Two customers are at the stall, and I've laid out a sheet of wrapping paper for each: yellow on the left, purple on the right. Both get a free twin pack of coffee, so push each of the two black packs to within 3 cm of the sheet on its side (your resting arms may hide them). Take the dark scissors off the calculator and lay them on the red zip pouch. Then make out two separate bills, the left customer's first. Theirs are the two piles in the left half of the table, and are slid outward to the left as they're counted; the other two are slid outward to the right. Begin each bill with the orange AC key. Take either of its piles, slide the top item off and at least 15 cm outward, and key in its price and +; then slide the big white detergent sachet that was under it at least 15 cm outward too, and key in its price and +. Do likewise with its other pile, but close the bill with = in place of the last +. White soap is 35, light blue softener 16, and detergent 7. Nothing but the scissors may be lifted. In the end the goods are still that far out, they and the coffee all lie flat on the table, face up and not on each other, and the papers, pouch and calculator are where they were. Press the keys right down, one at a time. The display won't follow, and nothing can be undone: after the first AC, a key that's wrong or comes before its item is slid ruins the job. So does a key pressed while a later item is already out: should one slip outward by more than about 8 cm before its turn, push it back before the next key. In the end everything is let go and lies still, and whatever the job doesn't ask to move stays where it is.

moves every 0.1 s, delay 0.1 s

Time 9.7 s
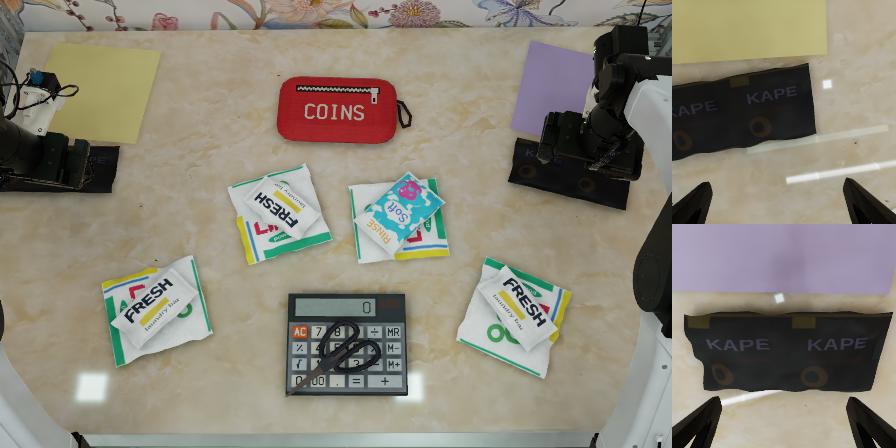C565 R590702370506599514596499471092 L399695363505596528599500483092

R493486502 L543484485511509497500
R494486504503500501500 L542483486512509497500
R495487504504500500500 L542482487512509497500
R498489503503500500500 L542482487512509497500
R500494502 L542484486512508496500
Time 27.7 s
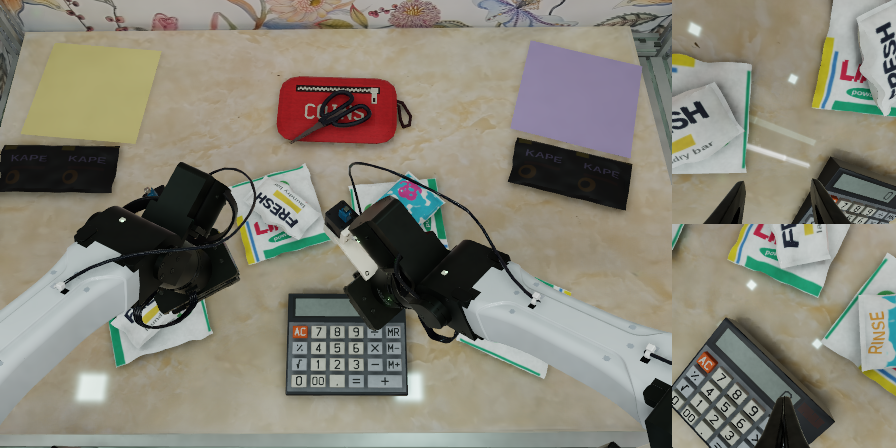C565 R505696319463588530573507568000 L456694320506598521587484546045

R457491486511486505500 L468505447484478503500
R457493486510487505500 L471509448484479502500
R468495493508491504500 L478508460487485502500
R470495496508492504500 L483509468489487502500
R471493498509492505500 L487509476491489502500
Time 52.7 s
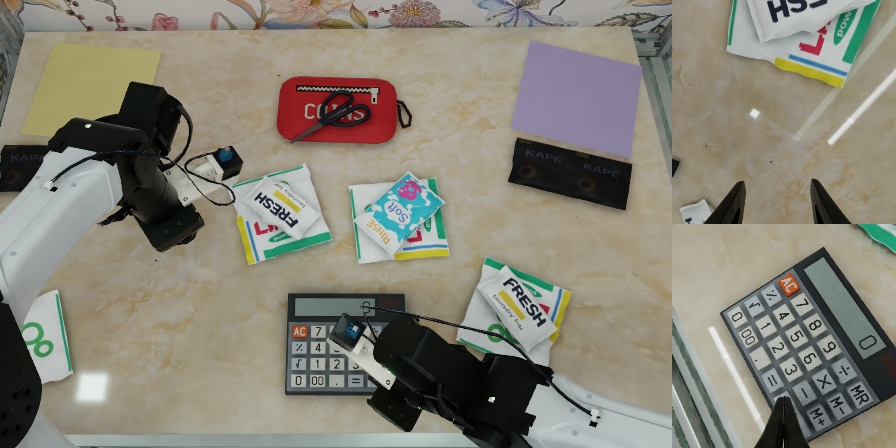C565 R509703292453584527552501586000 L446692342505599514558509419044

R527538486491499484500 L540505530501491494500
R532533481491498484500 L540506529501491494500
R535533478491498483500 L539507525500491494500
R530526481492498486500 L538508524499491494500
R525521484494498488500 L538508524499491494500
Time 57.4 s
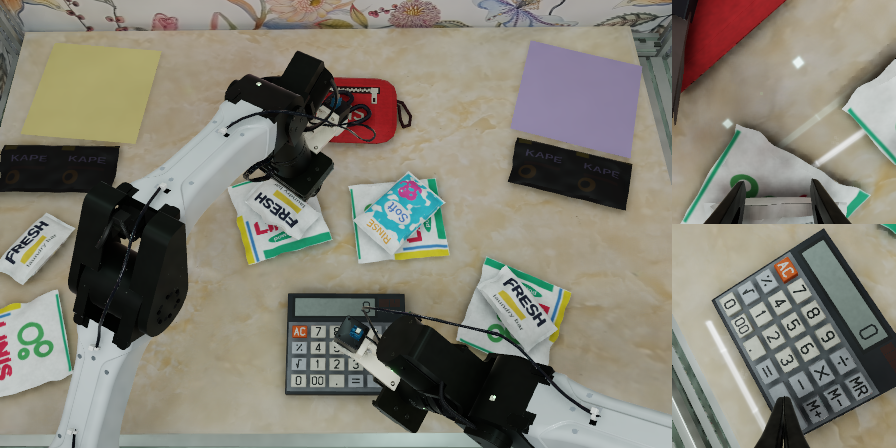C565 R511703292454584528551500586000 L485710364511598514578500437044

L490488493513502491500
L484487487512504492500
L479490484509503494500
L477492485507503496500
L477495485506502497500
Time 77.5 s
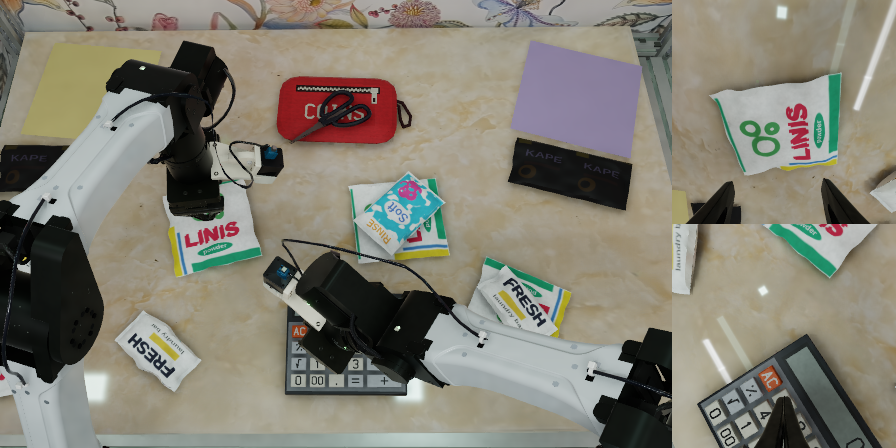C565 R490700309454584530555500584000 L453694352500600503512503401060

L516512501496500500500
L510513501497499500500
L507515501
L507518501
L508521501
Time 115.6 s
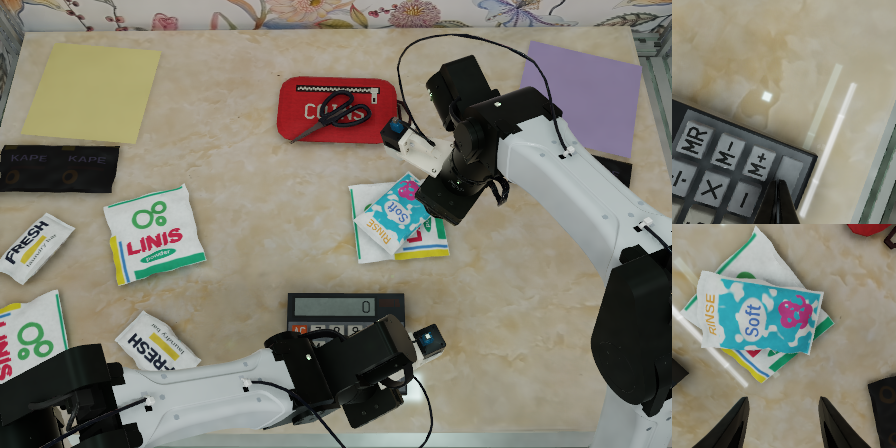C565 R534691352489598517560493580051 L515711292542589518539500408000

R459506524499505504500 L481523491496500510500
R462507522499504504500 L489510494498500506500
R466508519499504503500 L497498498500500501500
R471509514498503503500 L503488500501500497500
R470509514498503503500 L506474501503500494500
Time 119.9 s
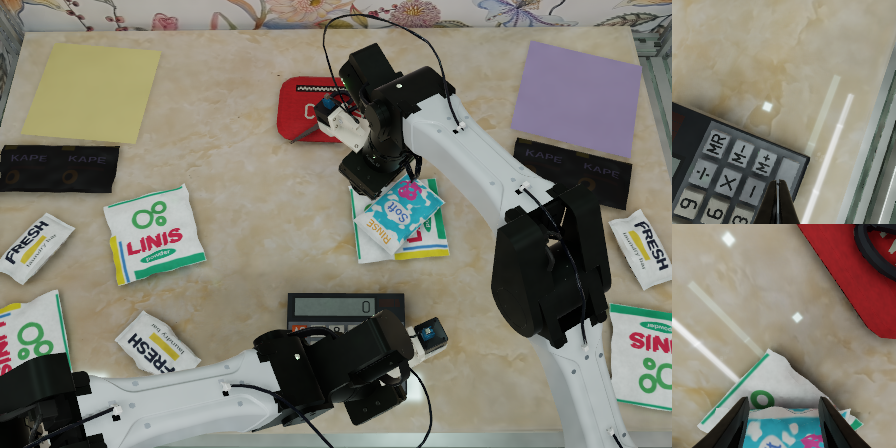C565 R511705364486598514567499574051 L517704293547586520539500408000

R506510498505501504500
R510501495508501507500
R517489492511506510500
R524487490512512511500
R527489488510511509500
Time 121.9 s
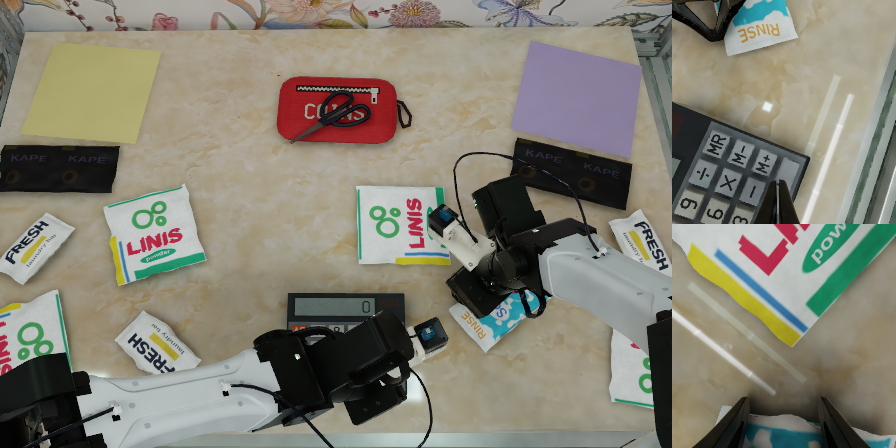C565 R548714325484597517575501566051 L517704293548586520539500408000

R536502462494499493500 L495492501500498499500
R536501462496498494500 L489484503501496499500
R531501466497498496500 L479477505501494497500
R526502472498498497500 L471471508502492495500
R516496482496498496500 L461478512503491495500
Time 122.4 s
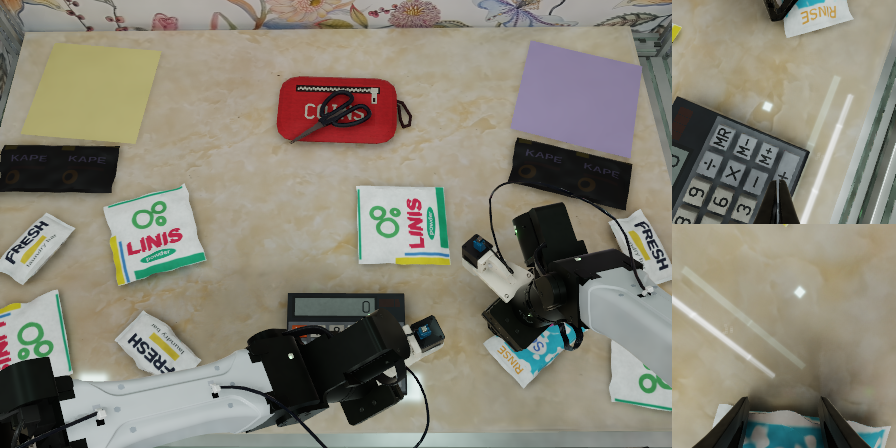C565 R560714313489598513576500565051 L515701293548585521541500409000

R508491490494498494500 L454491512502490497500
R499481500491498492500 L456501510501491499500
R494475507490499491500 L463503508501493499500
R492477507489499491500 L473500507502495498500
R496484499488501492500 L479499505502496497500
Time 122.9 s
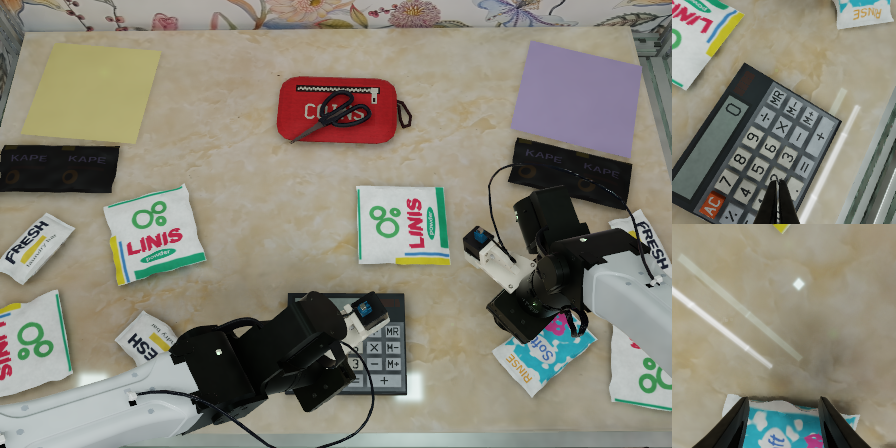C565 R559707315493599509574499567051 L500697298549582529551499414000

R502488492492502494500 L486503502501498499500
R505489490496502496500 L492506501501499500500
R506490491500501497500 L496508500500500501500
R504487495503501498500 L495510500
R503486498504501499500 L495512499499500502500
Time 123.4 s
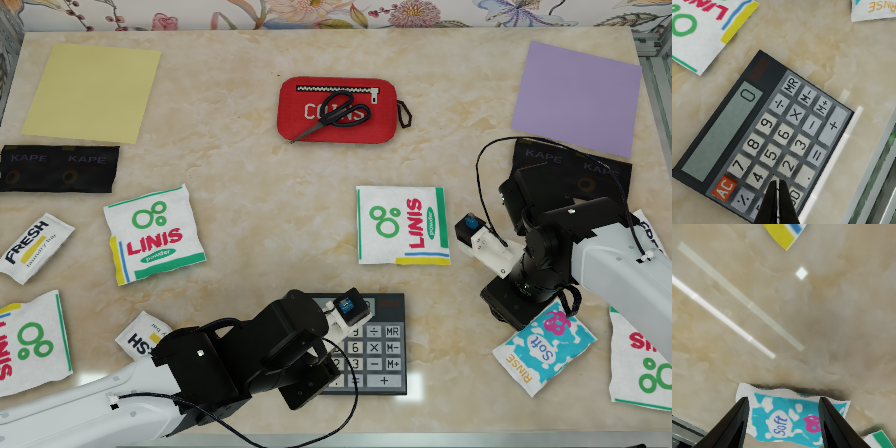C565 R558702316497600504574500567051 L497698299548583530554499416000

R502488499504500499500 L495513499499500503500
R502489499504500499500 L495513500
R502490500504500499500 L496511500499500502500
R502492499 L497507500
R502495498 L497505500
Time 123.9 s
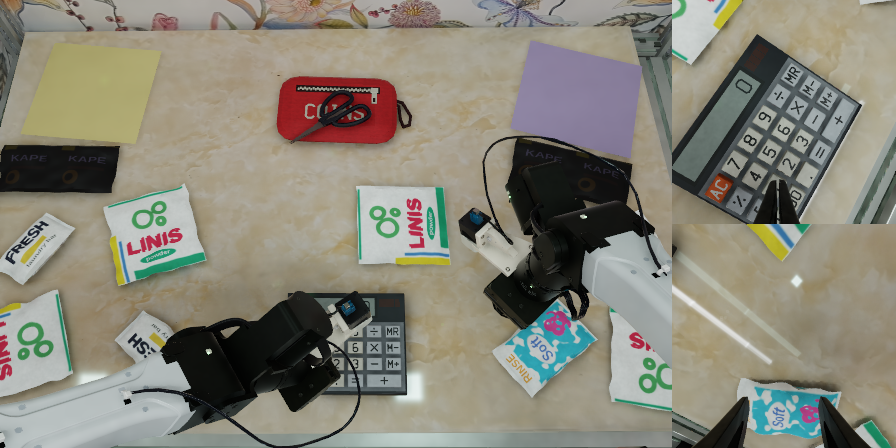C565 R558698316496600509575497567051 L496701298545585528554499416000

R502497498 L497504501
R502497498 L497503501
R502497498 L497503501
R502497498 L498502500
R502498499
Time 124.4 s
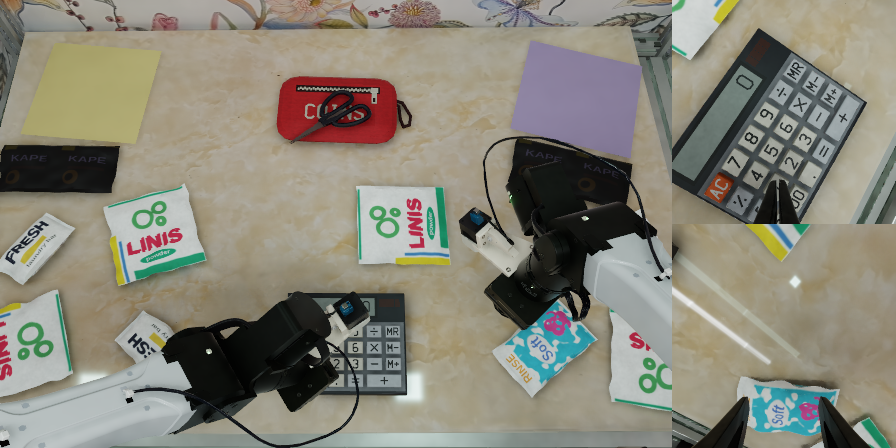C565 R558698316496599510574496567051 L495702298544585528554500416000

hold
hold
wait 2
L496513498498500504500
L493526497495500508500
L486536493493500512500
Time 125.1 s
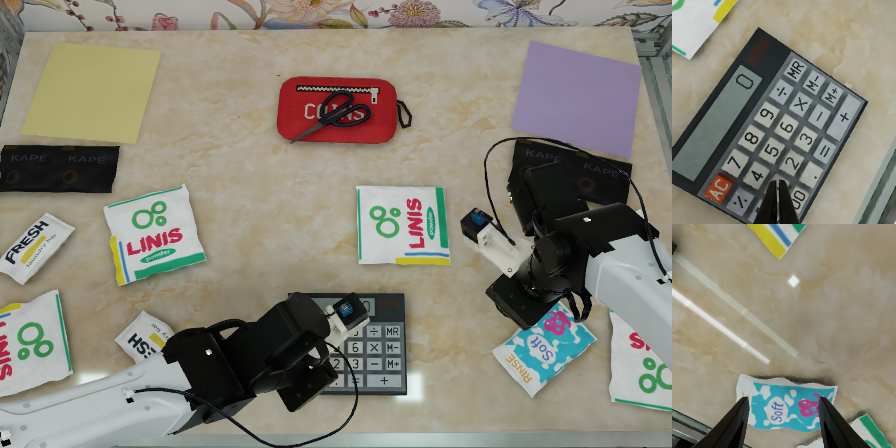C565 R559697316497599510574495567051 L495703298544585528554500416000

L480538489491500514500
L477533486492500513500
L473531483491500514500
L477525485492500512500
L480521488493500510500
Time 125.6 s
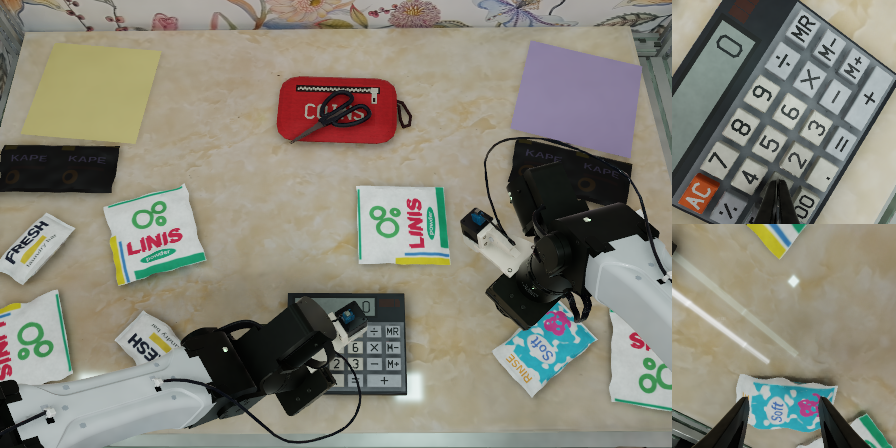C565 R559697316497599510574495567051 L493711297537590524554500416000

L489509493496500505500
L497497498499500501500
L504487503502500497500
L507472504505500493500
L509458506508500488500
L510452506509500487500
L516466506506500491500
L522483507502501496500
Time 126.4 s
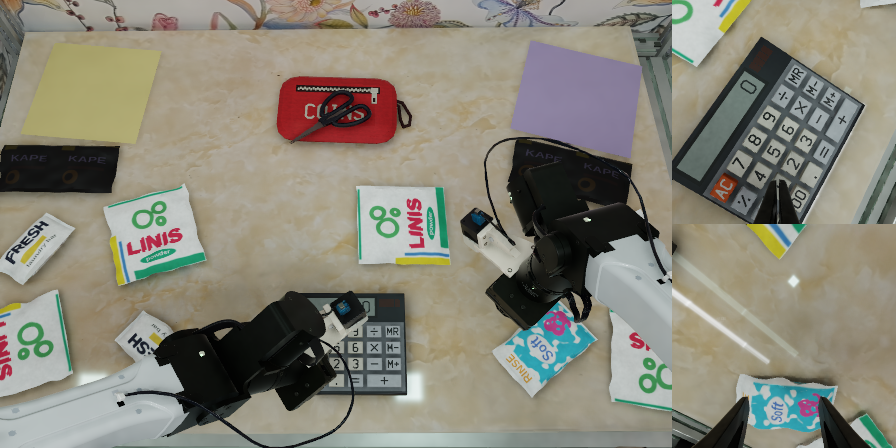C565 R559697316497599510574495567051 L496699299548582531554500416000

L529493508
L534493509
L535492508500502499500
L536491509
L524504506498500502500
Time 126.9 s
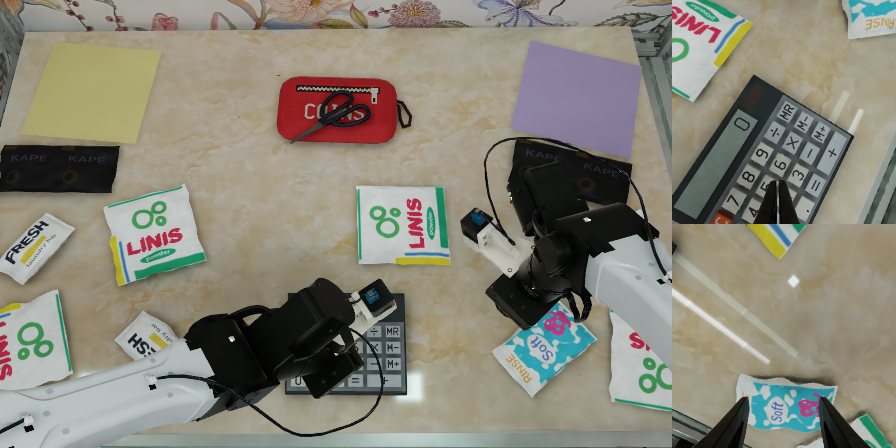C565 R559697316497599510574495567051 L505697302549582530551500414000

L512519502496499505500
L498532500494499509500
L493537501494499510500
L490535498493499510500
L486533494493499511500
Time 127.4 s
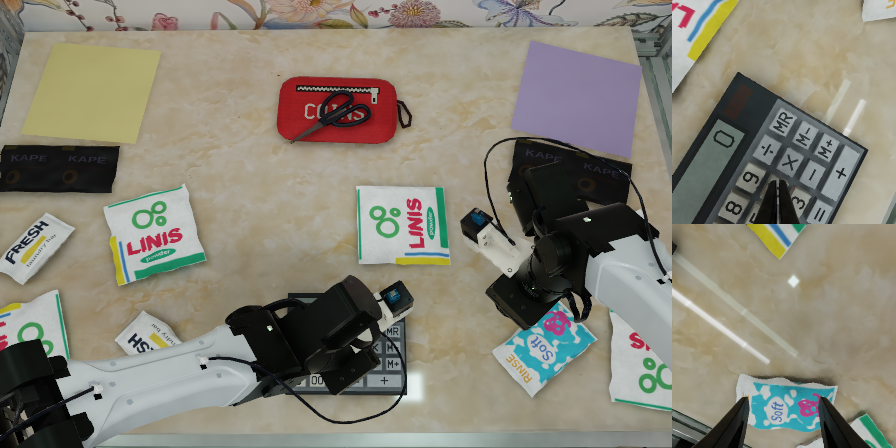C565 R559697316497599510574495567051 L507707303542587525551500414000

L483530491493499511500
L478532487492499513500
L481527488493500511500
L484523490494500510500
L491510495497500505500
L499497499499500501500
L504488502501500498500
L506473504504500494500
L509459505506500490500
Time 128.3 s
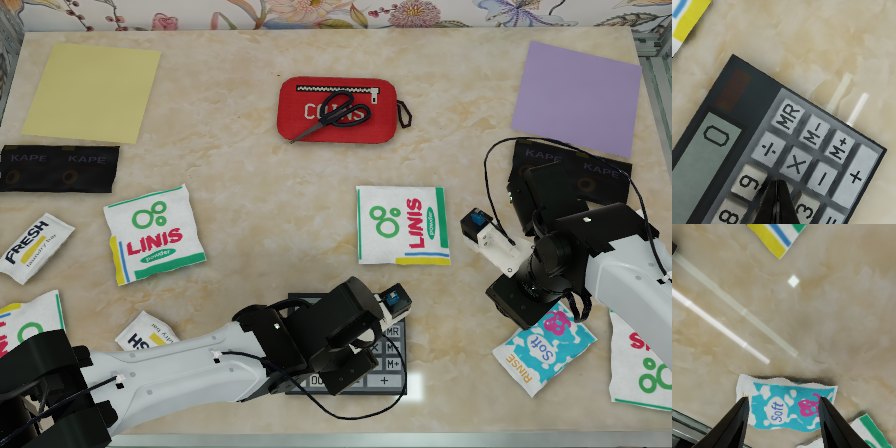C565 R559697316497599510574495567051 L507710303540588524551500414000

L510450505507500488500
L514463495505502491500
L517481484502505496500
R495494504499496500510 L520493477500507499500
R489488509499492500510 L524495472500508500500
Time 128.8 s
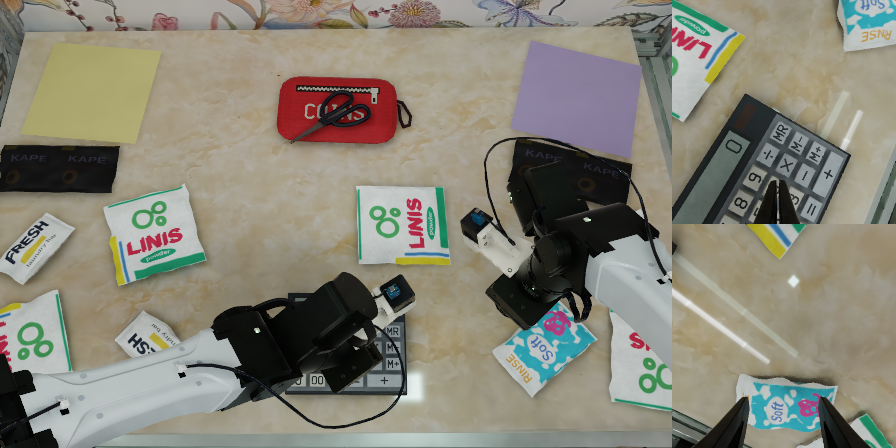C565 R559697316497599510574495567053 L510698302550582528549500413000

R480486518498487499506 L525496474500508500500
R471487523498483499500 L524498475499507500500
R468493524497481498500 L514512483498504504500
R468497523497480498500 L506523491496501507500
R468498523497480498500 L498533499495499510500
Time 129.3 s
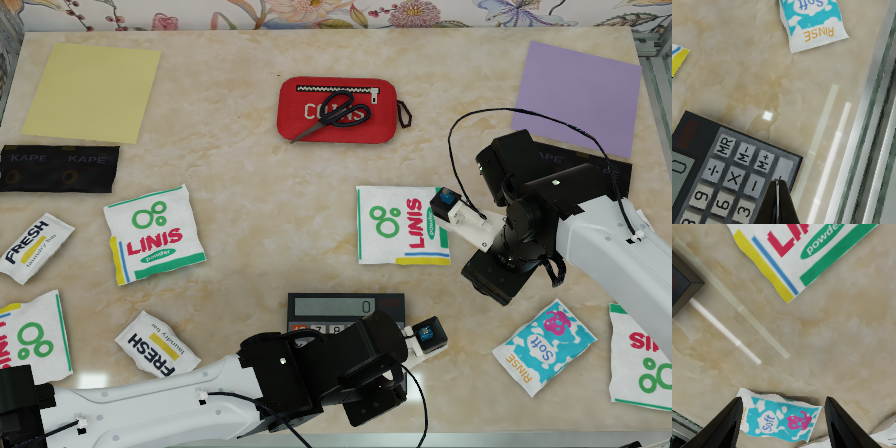C565 R550693325497600509563495577060 L518699292552583521538500407000

R468498523497480498500 L494537503495498511500
R468498523497479498500 L490534501495498511500
R468499522496479497500 L487531498495498511500
R468499522496479497500 L483527494495499511500
R468499521495479497500 L477531491494499514500
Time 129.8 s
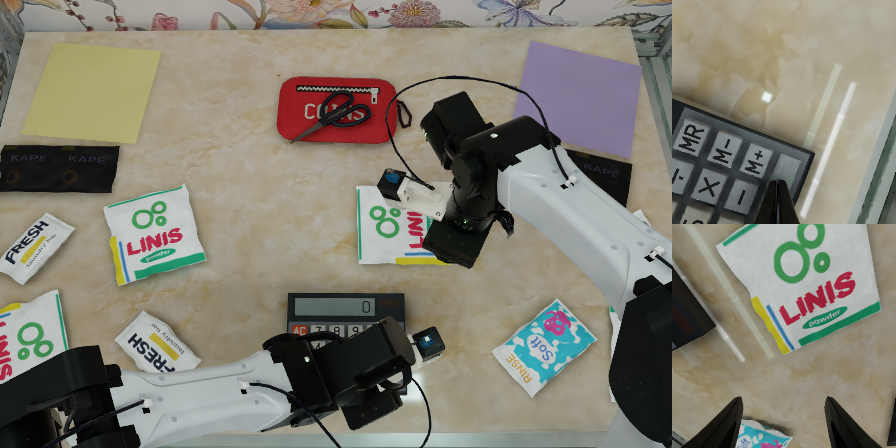C565 R537693337497600507543495590060 L515711292542589518539500408000

R470500520495479497500 L480526492494499512500
R470500518495479497500 L484523493495499510500
R474501514495480497500 L492510496497499506500
R476502511494482496500 L499497500499499501500
R480503507494484496500 L505488502501499498500
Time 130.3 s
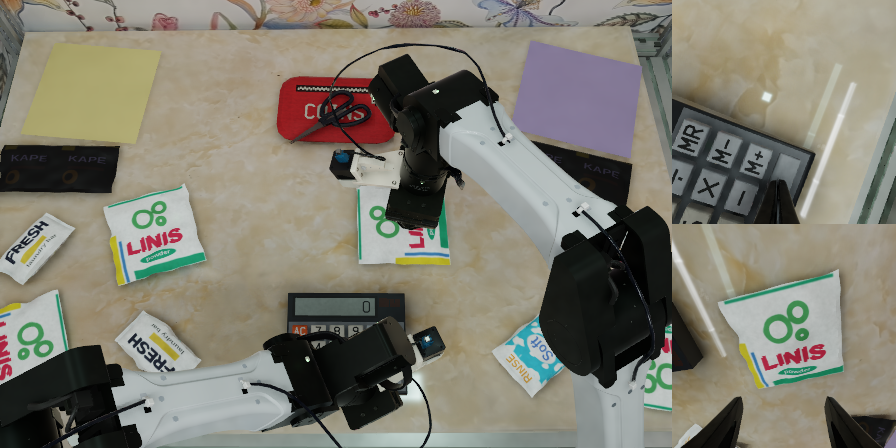C565 R524693348497600505521495598060 L515711292542589518539500408000

R484508505494486496500 L507475503502499494500
R488511501494487496500 L509465504503500491500
R491513499494489496500 L510458504504500490500
R492512499495490497500 L509461504504500491500
R494510498496492497500 L506472503503500494500
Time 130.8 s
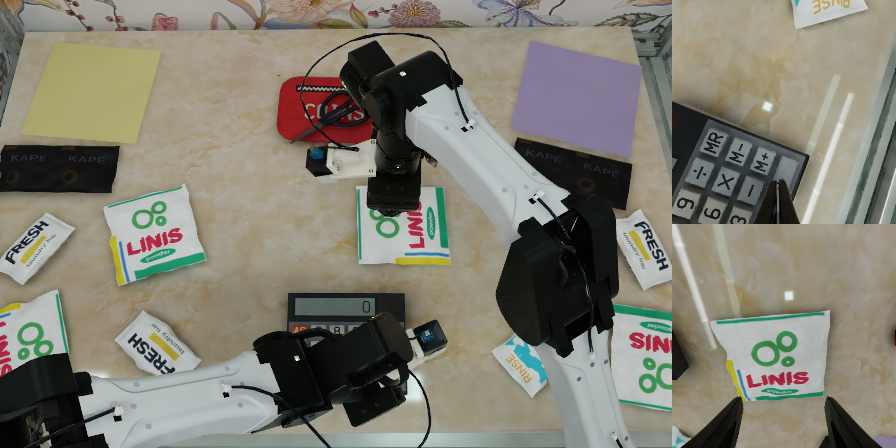C565 R517695354499600502507498600060 L517704293548585521539500408000

R497510496496494498500 L504487501501500498500
R498511495497496498500 L502497501500500500500
R499512495497497498500 L501501500499499502500
R499514495497497498500 L501504500
R498515495497497499500 L501507500499499503500
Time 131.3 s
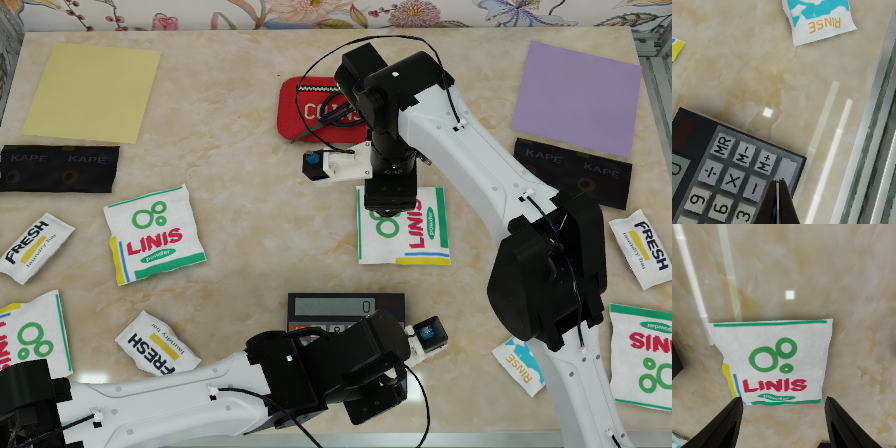C565 R516697354499600501503499600060 L517701293551583521539500408000

R498516496498498499500 L500509500498500504500
R498516496498498499500 L500511499498500504500
R497512497 L501508499498500503500
R497507498 L501504500
R497505497 L502502500
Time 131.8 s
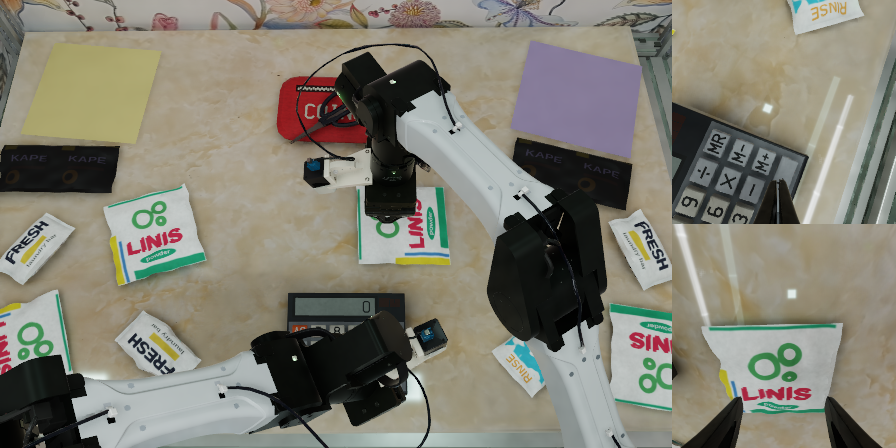C565 R517700354500600500503500600060 L517704293548585520539500408000

R498505496 L502501501
R498505496 L502501501
R498504496 L502501501
R499504497
R500504498
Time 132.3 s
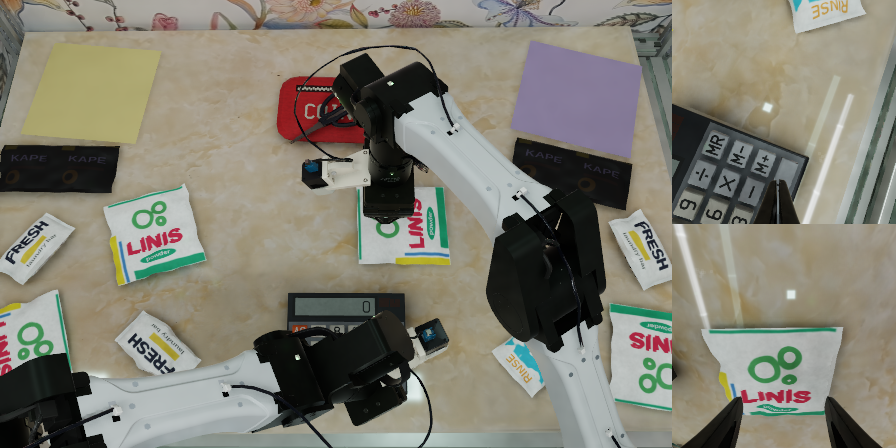C565 R516701353500600500502500600060 L517704293548585520539500408000

R501504498
R501503498
R501502499
hold
hold
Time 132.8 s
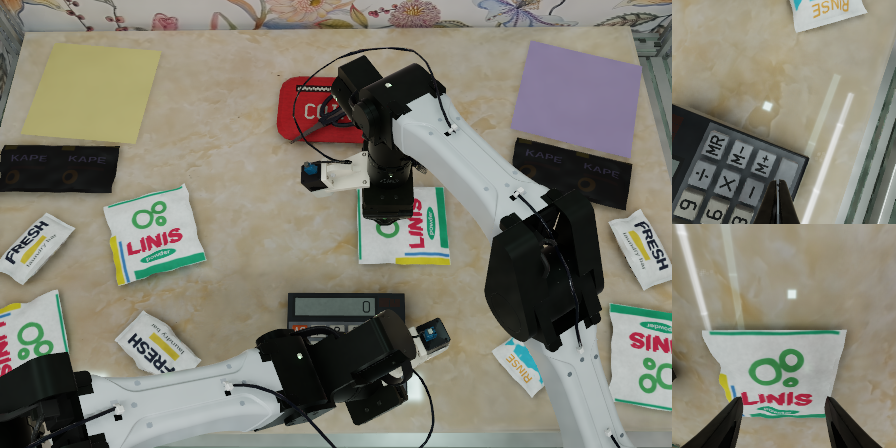C565 R516701353500600500501500600060 L517704293547586520539500408000

hold
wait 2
R501512499
R503526499
R504531500
R501525506503500502500
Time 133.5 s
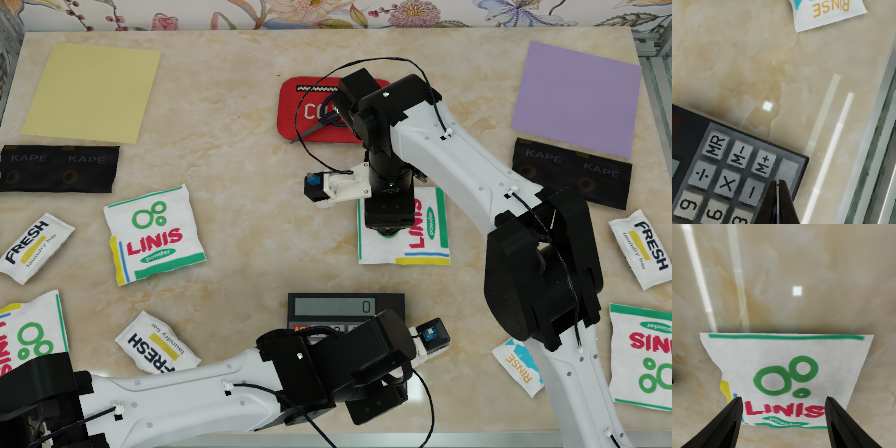C565 R518708350503600495501505600060 L517704293547586520539500408000

R500518510506500504500
R502518508506500504500
R508518502504501503500
R513518499503502502500
R526518493501505501500
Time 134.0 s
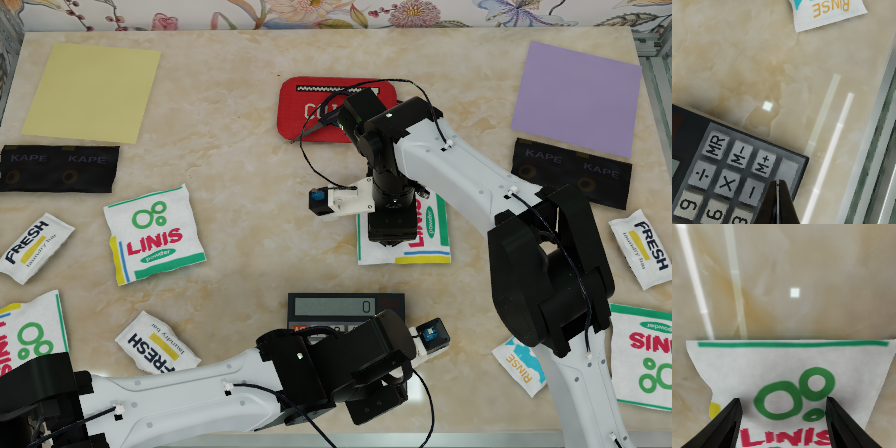C565 R518713349501600499500501600060 L517704293547586520539500408000

R539519488499507500500
R552519486497510498500
R560519485495511496500
R563519484494511494500
R564519482493511493500
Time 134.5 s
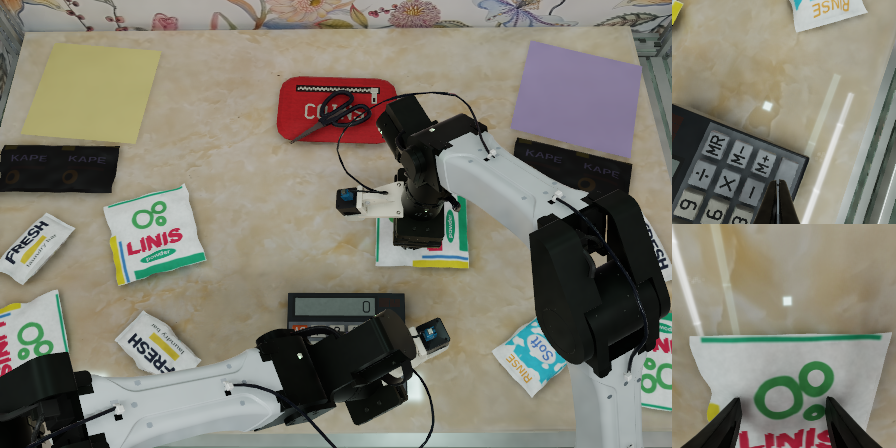C565 R528712348493600505507495600060 L517704293547586520539500408000

R565520480492508493500
R566520479492505492500
R566519477492503492500 L496492503501497499500
R566519476492502492500 L491484506501495499500
R566520474491501492500 L484476512501492498500
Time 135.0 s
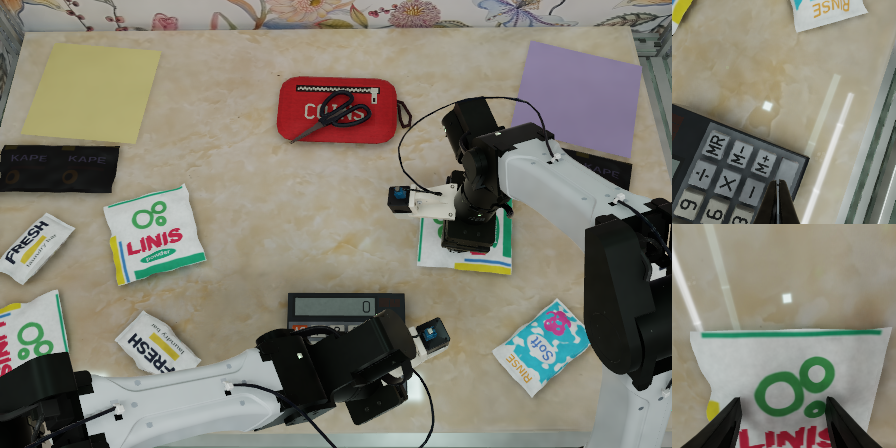C565 R545712347492599507514495599060 L517704293547586520539500408000

R566520474491501491500 L477468517502490496500
R559519474491501491500 L471471522503488495500
R553519474491501491500 L466481523503488496500
R539507476491500492500 L461496521502488499500
R530495477490501492500 L460503521501489500500
